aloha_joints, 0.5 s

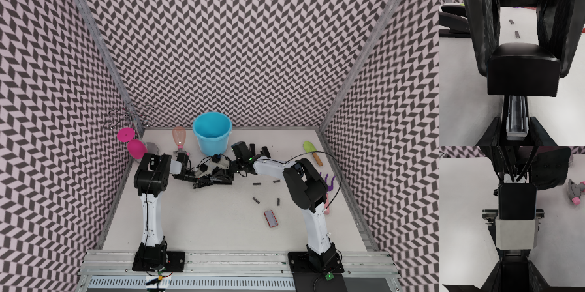R joints 35 123 83 -6 -42 -36, 363 91 87, 2 84 -54, 100 -2 -1, 28. L joints -5 128 67 -17 68 75, 362 111 14, -2 -93 -37, -100 1 4, 32. Camera -120 53 885, 64 2 -77, 1 -100 -2
[-0.094, 2.229, 1.163, -0.291, 1.182, 1.316, 0.34, 0.615, 2.153, 1.443, -0.109, -0.737, -0.629, 0.30]

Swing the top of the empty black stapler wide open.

[-0.093, 2.229, 1.163, -0.289, 1.167, 1.314, 0.20, 0.469, 1.982, 1.413, -0.427, -0.816, -0.841, 0.26]
